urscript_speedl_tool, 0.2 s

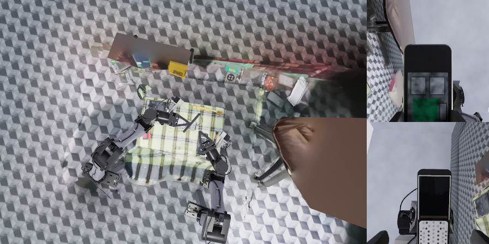R 85 1117 5, -48 -1 88, 6 100 4, 83. L 17 1125 57, 97 -3 -24, -4 -100 -4, 47. Camera 1331, 0 100 5, 100 0 0

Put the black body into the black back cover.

speedl(in_tool([0.000, 0.000, 0.000, 0.00, 0.00, 0.00]), a=5) # right
rq_move(23) # right
speedl(in_tool([0.001, -0.003, 0.001, 0.00, -0.01, 0.00]), a=5) # left
rq_move(139) # left
